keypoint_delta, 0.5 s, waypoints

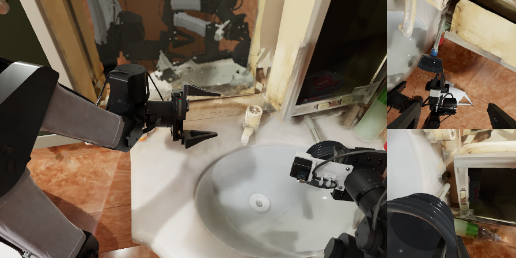R 298 400 294, 11 38 92, 4 -93 37, 11. L 41 369 372, 99 11 9, 5 -85 52, 85. Camera 543, 0 74 67, 100 0 0

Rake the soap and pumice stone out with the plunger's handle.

R505483518491459519487478505 L500500500500496502500504498
